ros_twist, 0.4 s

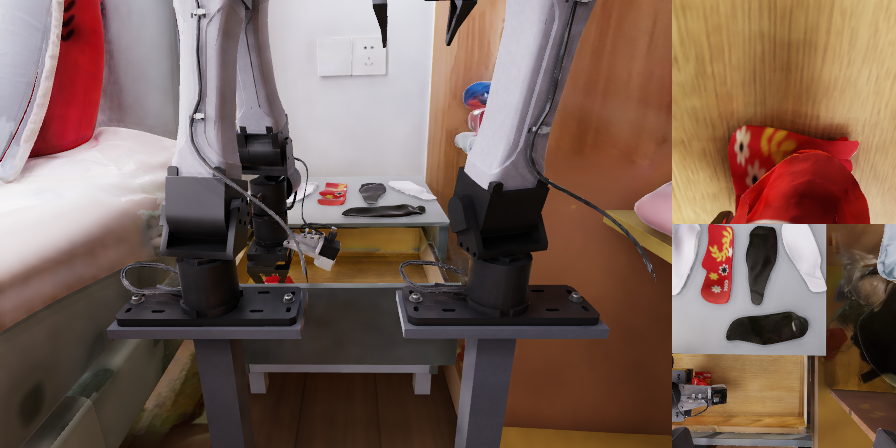R 276 -101 634, 47 0 -88, 1 -100 0, 92. L 227 134 237, 2 1 -100, -100 1 -2, 56. Camera -409 -1 594, 93 4 -35, 3 -100 -3

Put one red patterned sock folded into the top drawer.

right_twist: {linear: {x: 0.000, y: 0.000, z: 0.000}, angular: {x: 0.00, y: 0.00, z: 0.00}}
right_gripper: {position: 0.092}
left_twist: {linear: {x: 0.001, y: -0.001, z: 0.001}, angular: {x: 0.00, y: 0.00, z: -0.01}}
left_gripper: {position: 0.051}
